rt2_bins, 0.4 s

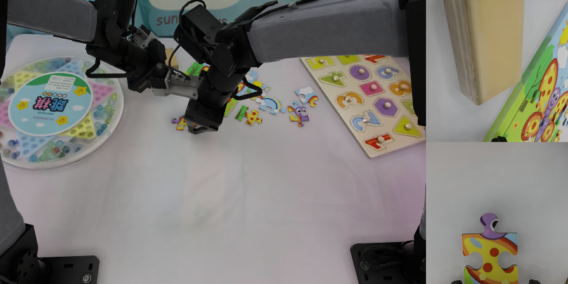R 295 45 19, 8 32 -95, 96 -27 -1, 49. L 403 96 17, 14 -66 -73, 14 -72 68, 0. Camera -61 44 533, 50 -5 -86, -5 -100 3

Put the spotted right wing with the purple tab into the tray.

0 127 128 127 128 128 128 116 128 128 128 128 128 128 255
